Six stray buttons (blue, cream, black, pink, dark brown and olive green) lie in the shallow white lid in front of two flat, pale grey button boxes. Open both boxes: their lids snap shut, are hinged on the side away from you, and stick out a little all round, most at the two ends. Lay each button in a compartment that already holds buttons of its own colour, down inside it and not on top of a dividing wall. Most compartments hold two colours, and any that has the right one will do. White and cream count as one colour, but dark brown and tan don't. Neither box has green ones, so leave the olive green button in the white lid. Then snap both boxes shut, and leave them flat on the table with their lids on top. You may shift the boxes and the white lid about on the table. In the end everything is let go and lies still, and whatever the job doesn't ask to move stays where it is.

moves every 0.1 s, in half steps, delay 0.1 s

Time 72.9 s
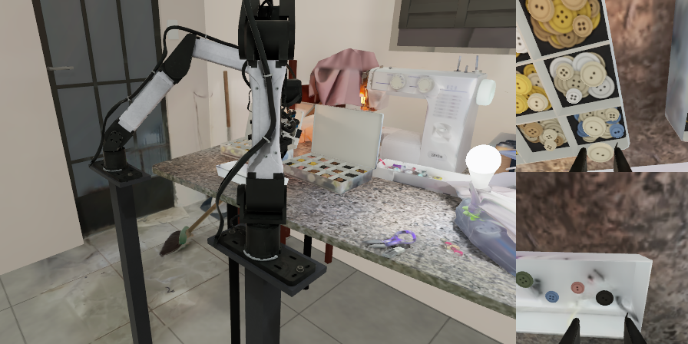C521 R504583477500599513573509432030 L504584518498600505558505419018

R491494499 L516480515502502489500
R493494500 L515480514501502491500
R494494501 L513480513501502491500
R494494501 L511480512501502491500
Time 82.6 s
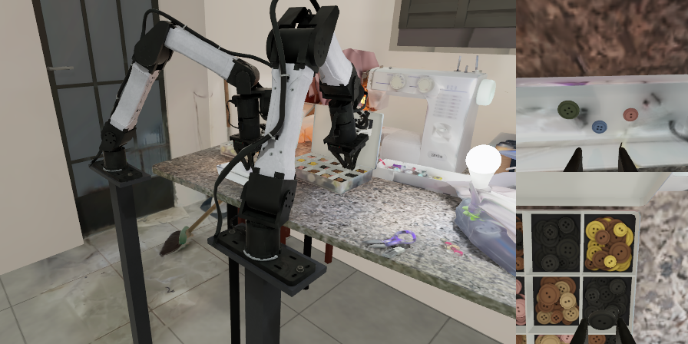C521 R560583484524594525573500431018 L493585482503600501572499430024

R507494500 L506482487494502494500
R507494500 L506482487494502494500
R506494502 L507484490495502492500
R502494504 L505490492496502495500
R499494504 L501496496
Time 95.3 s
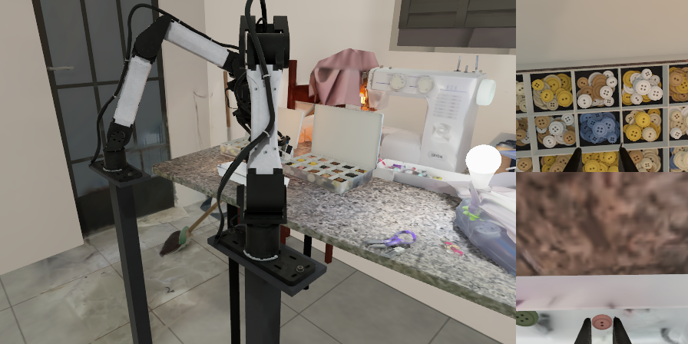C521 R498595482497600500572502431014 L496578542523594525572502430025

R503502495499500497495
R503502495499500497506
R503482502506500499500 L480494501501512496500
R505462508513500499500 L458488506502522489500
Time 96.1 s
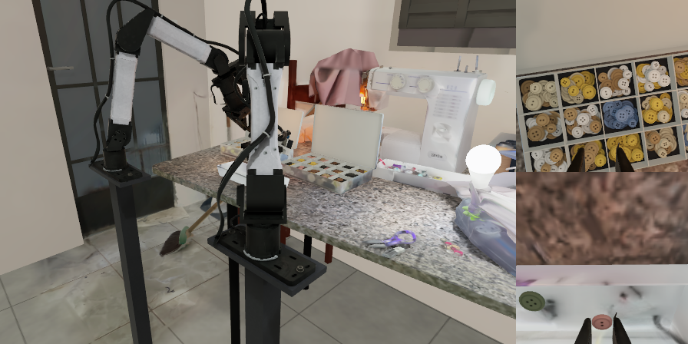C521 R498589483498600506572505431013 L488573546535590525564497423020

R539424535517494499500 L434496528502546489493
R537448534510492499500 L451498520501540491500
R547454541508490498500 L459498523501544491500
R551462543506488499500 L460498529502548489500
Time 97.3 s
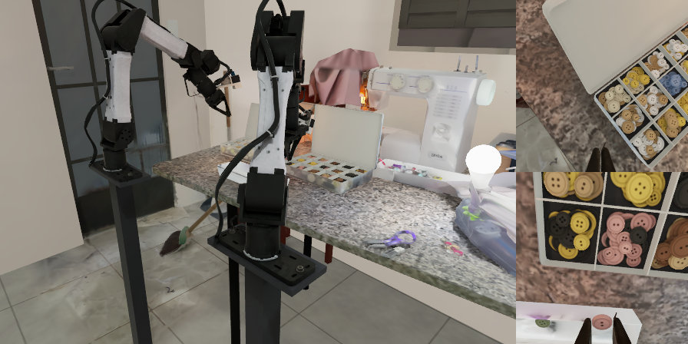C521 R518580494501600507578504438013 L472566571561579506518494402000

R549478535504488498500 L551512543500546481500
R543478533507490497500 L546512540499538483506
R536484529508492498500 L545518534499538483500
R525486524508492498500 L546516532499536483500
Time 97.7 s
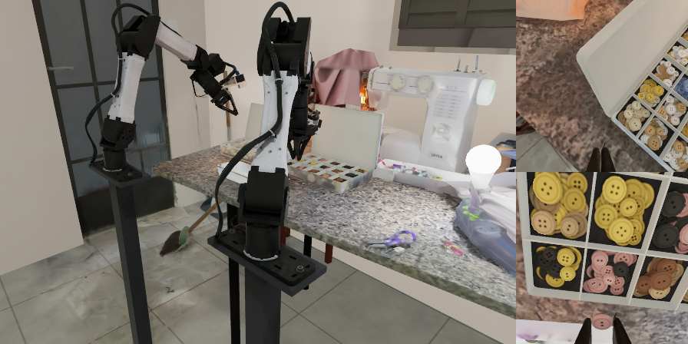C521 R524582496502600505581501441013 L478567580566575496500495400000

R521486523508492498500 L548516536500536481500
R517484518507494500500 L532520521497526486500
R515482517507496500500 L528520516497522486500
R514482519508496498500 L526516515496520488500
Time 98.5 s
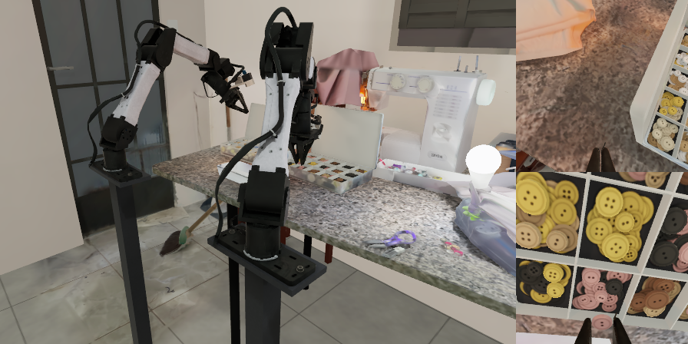C521 R526585497502600502583499444013 L487567589572568483477500403000

R513480520510498499500 L515524510493512493500
R511482519510498499500 L517526511494512494500
R511482519510498499500 L512526508492510495500
R511478519510498499500 L509526504493508496500
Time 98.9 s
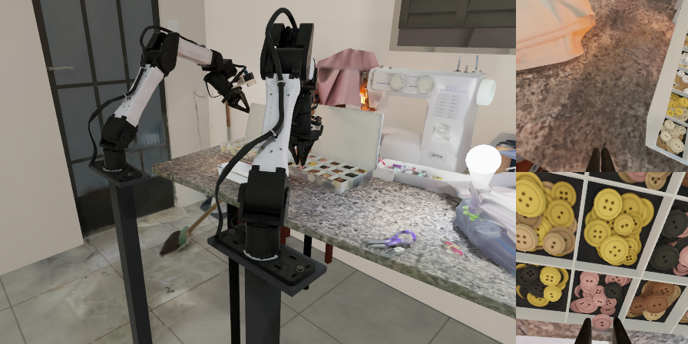C521 R527586497502600502583499444013 L489567591572566480472501404000

R510478518510498499500 L506526499493506496500
R511478519510500499500 L504524498492504497500
R510476518510500499500 L504526498491502499500
R510476518510500499500 L503526499491502499500
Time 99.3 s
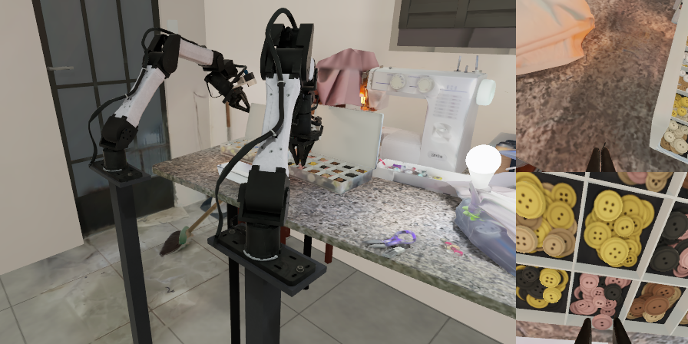C521 R527586497503600502583499445013 L490567592573565479470502405000

R509480515509498501500 L501522498491502499500
R505484510507498500500 L501514498494502498500
R500488507
R497490505
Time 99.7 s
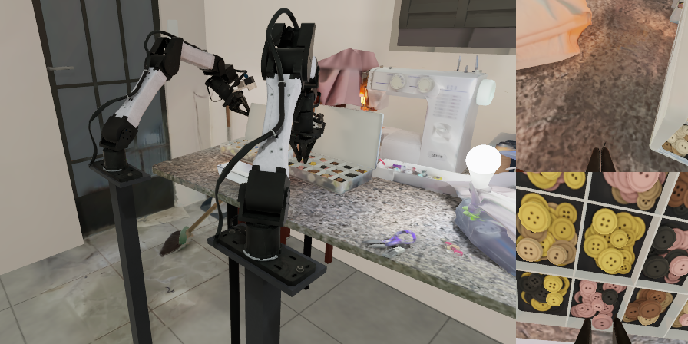C521 R529584499503600504583500445013 L490570591573564476470499405000

R497490505
R497490505
R496492502
R497494501
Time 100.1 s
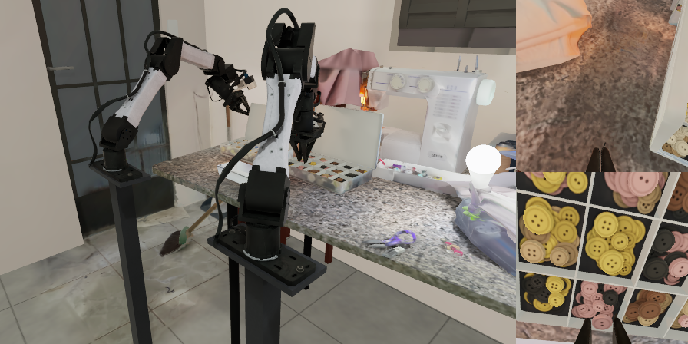C521 R529584499503600505584500445013 L490570591573564476469499405000

R497494501
R497494501
R497494501
R498494499
R498494499
R498496499
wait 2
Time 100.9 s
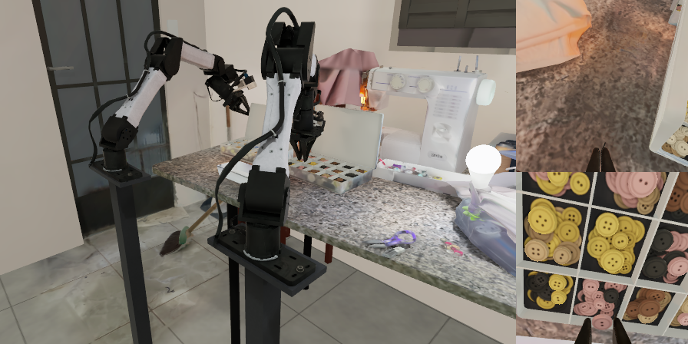C521 R529583499503600506584501445013 L490570591573564475469499405000

R499504497
R499504497
R499502497
R499504497
R498502499
R498516496496500502500
R497526493493500503500
R497528493493500503514
R497528493492500502511
R497524493493500503505
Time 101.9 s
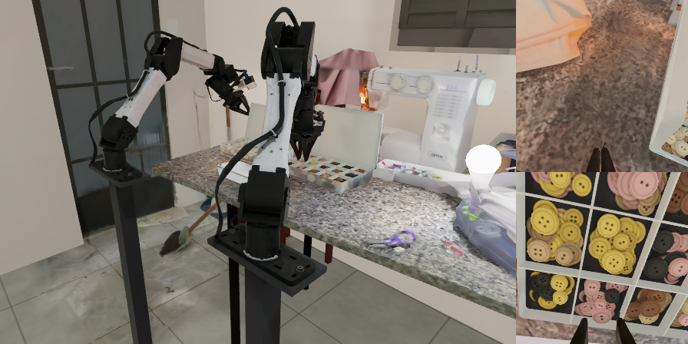C521 R529583500503600507584501445021 L490570591573564475469499405000

R499518494494500501500
R499492497500500500500
R502464501508500498500
R521456483517492497495
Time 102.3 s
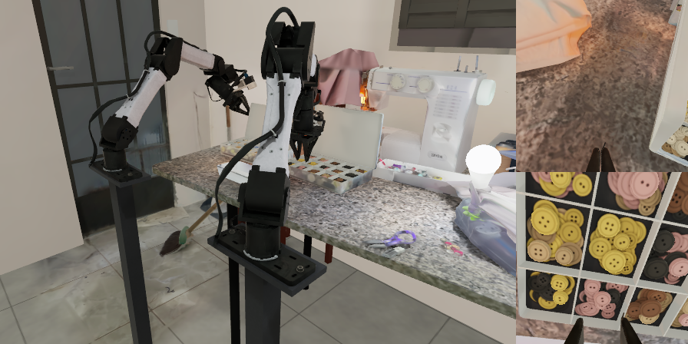C521 R528583500503600507584501445024 L490570591573564475469499405000

R540454461524482496495
R545470453518480498500
R554484447514474497495
R553492449516468498495
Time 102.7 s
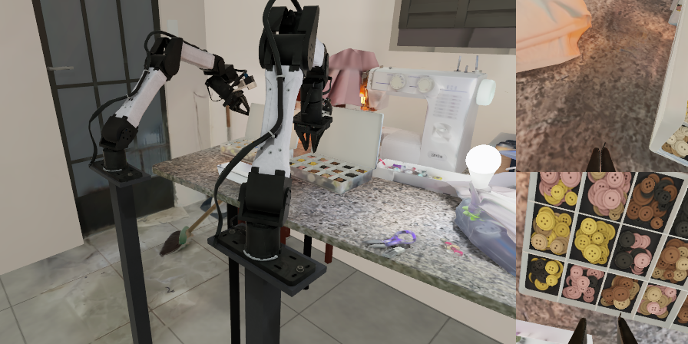C521 R535574494505597523587506451018 L490570591573564475469499405000

R544496455513470499500
R549488458516468498500
R553488463518464498500
R546492466516466498500
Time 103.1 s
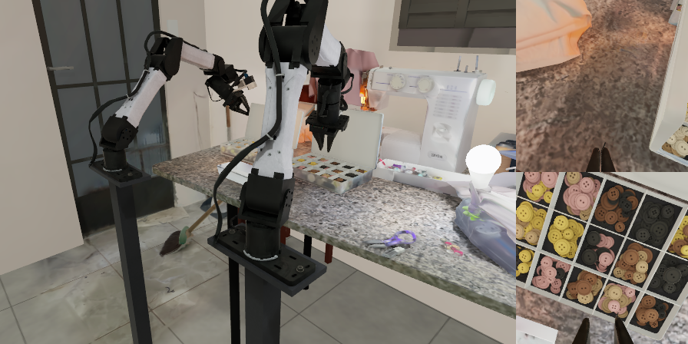C521 R544572488504595532592509462016 L490570591573564476469499405000

R552492467517464499495
R553490470520462499495
R548492474519466500495
R550490478522464500495
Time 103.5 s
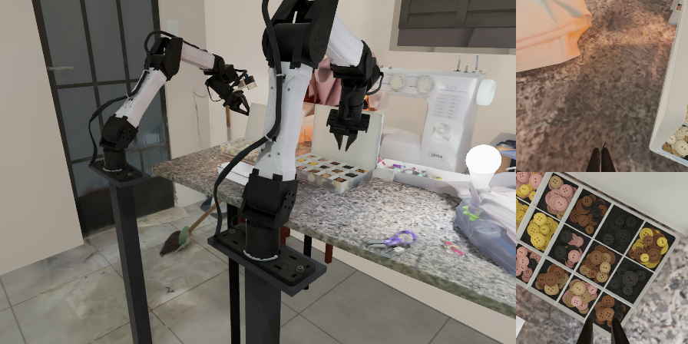C521 R554569482501591541596510475010 L490570591573564476469499405000

R554488483524462499500
R550488490523466498500
R560486503525464498496
R567490515524462499500
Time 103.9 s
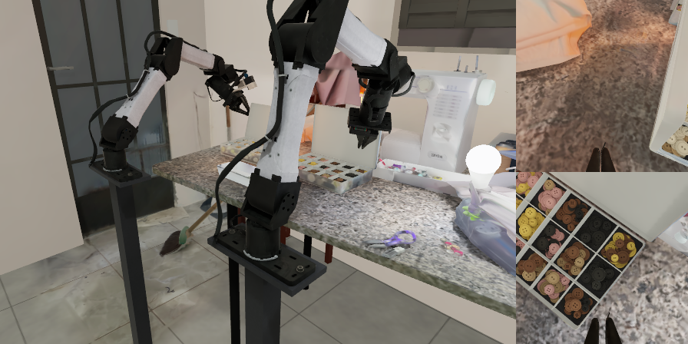C521 R564565477497586551599510490002 L490570591573564476469499405000

R559500515521466501500
R559500527523466501500
R559494541526464500500
R554496542524468499506
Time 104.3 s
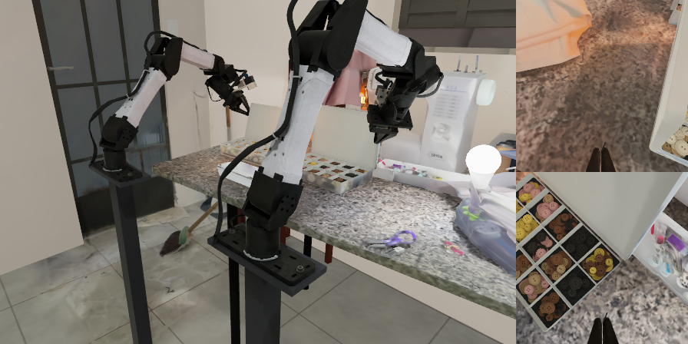C521 R574562478490580559599508506000 L490570591573564476469499405000

R551500546526470500500
R548500548525470502500
R546502550525472502500
R531512532517480504500
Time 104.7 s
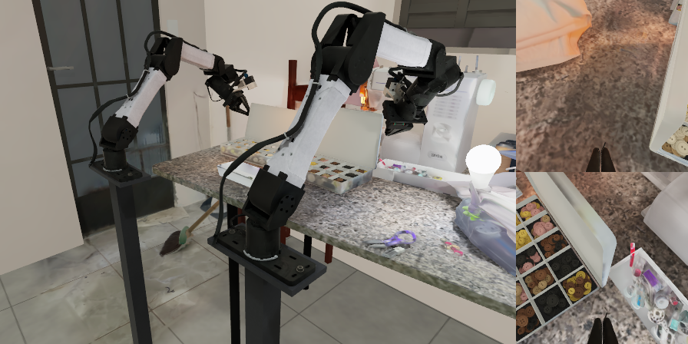C521 R583559485482573566598504521000 L490570591573564476469499405000

R525514528514482504500
R526512526514484504500
R527514528514486504500
R525520521511488505500
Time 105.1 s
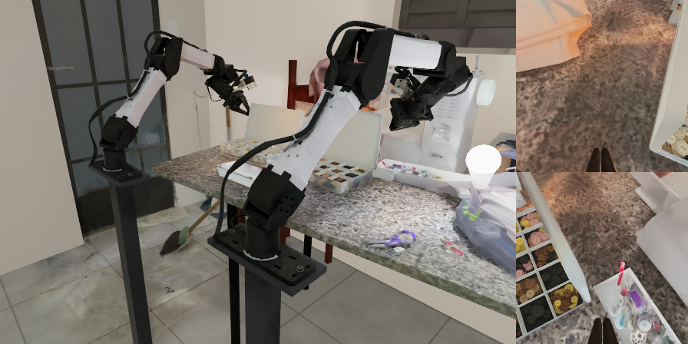C521 R587557489477568569595501530000 L490570591573564476469499405000

R521522516508490505500
R521520516508492505500
R520522513508492505500
R520524513508492505500
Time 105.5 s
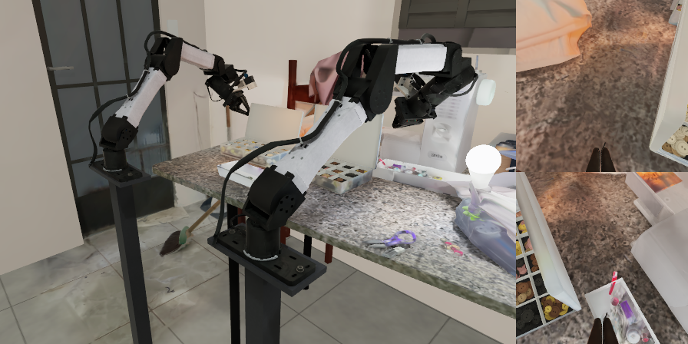C521 R590556492474566571594499535000 L490570591573564476469499405000

R518526512507494507500
R515530510506496506500
R509530504503498507500
R507528500500498507500
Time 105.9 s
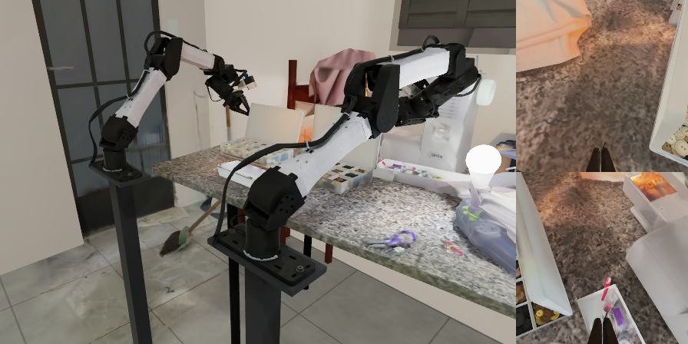C521 R592556494473564572593497537000 L490570591573564476469499405000

R506528499499498509500
R506532499499498509500
R506536499498498511500
R504532498498498511500
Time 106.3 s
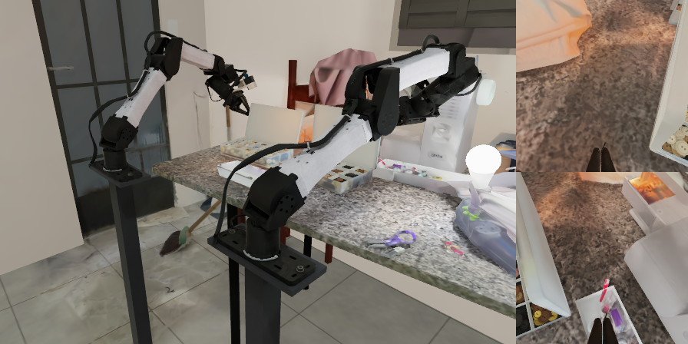C521 R592556494472563573593497538000 L490570591573564476469499405000

R503516499498500506500
hold
R499494502
hold
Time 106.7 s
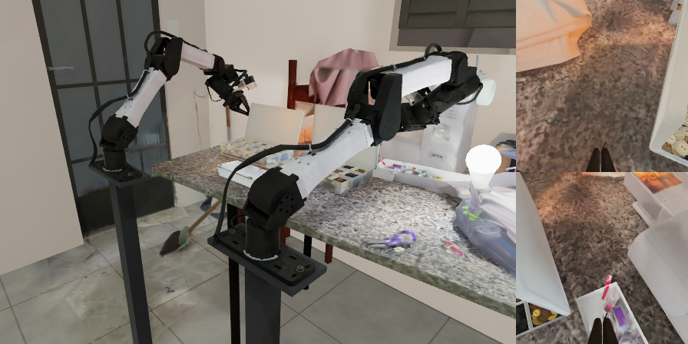C521 R593560494471563572593500538000 L490570591573564476469499405000

hold
hold
R482498520 L526502493
R465494539 L554502487
R454496551 L564502475
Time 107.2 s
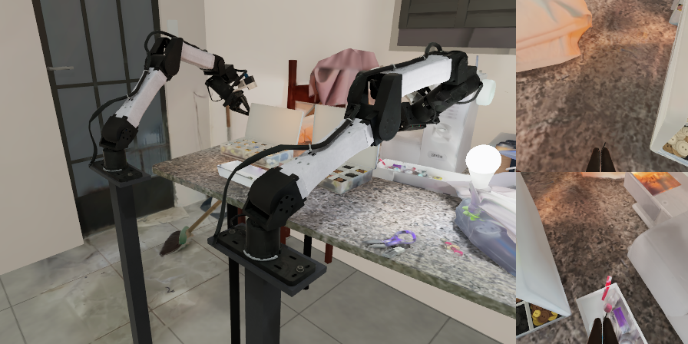C521 R592559494471562572593500538000 L491570592573564476469499405000

R445500562496498502500 L566502457
R459512547493500503500 L541500467496496502500
R481512526493502503500 L513504480494494506500
R496500509 L497502491494494506500
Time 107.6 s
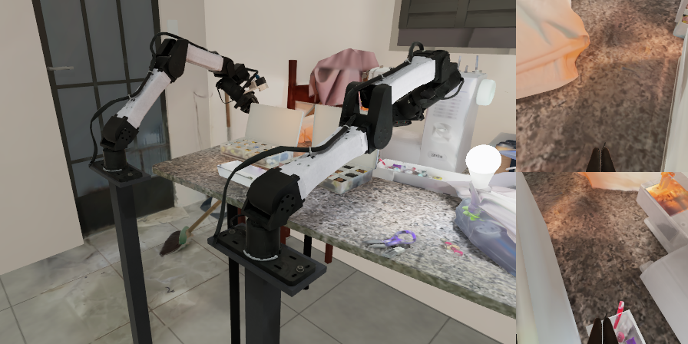C521 R585559502467562571592502540000 L501571587573563475468501405000

R501498506 L495496497498496503500
R501500506 L495496497
R502500504 L496494495
L496494495
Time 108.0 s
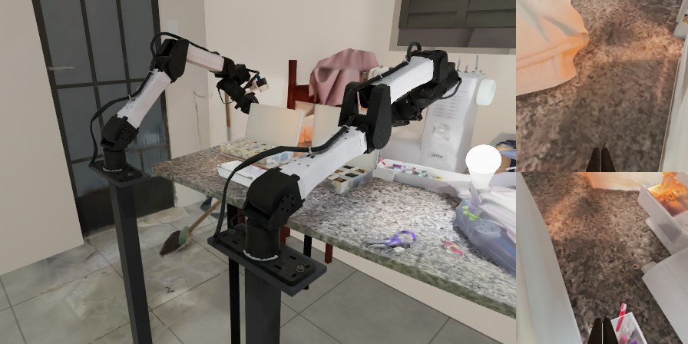C521 R585559502468562571592503539000 L501571587573564476469499405000

L498492496
L498486499
L498486499
R497496501 L500486500
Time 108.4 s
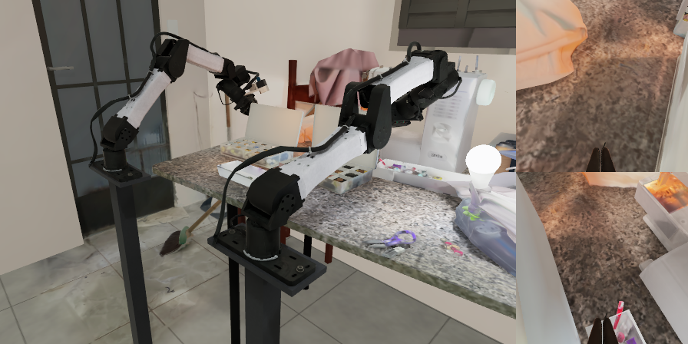C521 R585559502469564571592502538000 L501572586572565475470497405000

R497496501 L500486500
R497496501 L502490501
R497496501 L502494501
R497496501
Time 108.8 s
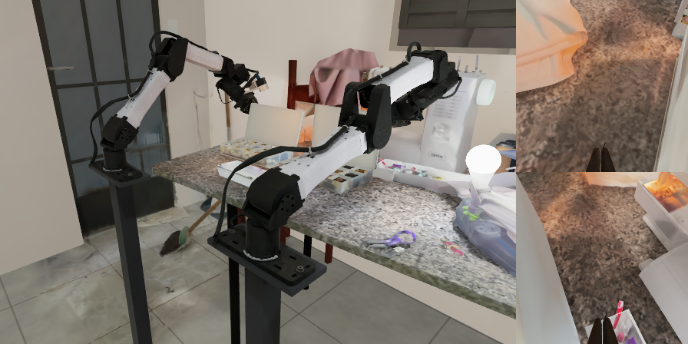C521 R585559502469564571592502538000 L501571586572565476470498405000

R497496501
R499496502
R499496502
R497496501
R497496501
R499496502
R501494503
R499496502
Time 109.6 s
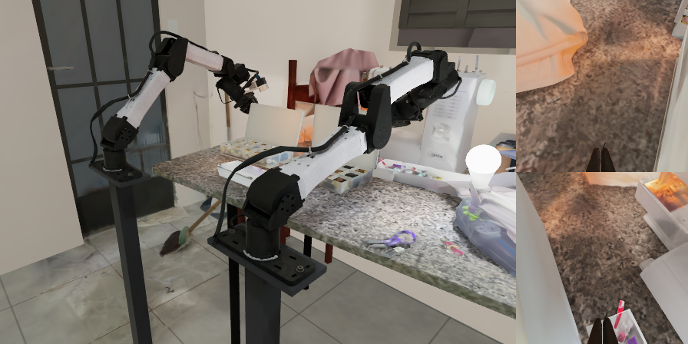C521 R585559502469564571592502538000 L501571586572565476470498405000

R506492506 L492492490500498500500
R511488512 L484484480500494500500
R483486486492498505500 L478480471499492502500
R471486479496504502500 L483484479498492503500
R456486464499508497500 L484492480495492504500
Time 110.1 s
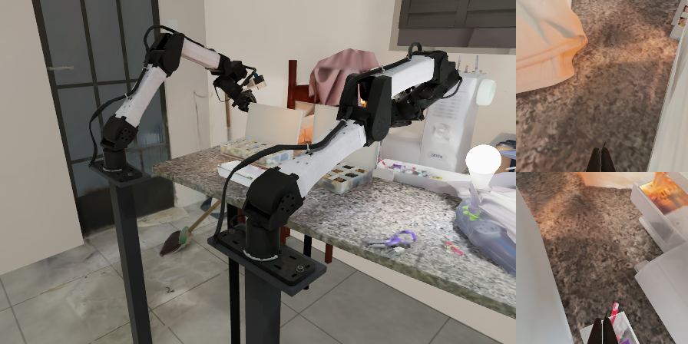C521 R587559504470563572592500538000 L499567584574564479472501404000

R432486443498512499500 L485500478494492506500
R417490426491518503500 L468500458495486511500
R421504427484522506500 L455494442496482517500
R424522426478526507500 L446490429497478519500
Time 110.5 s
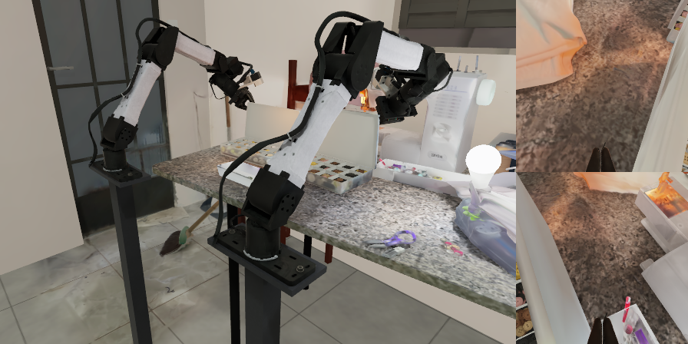C521 R578555497478563575594494533000 L495565580574565483476502403000

R429540430477526506500 L446502429499476521500
R431550431477528506500 L443522429496472521500
R434556433475528505500 L445536431495472523500
R439568436475528505500 L446554436492472523500
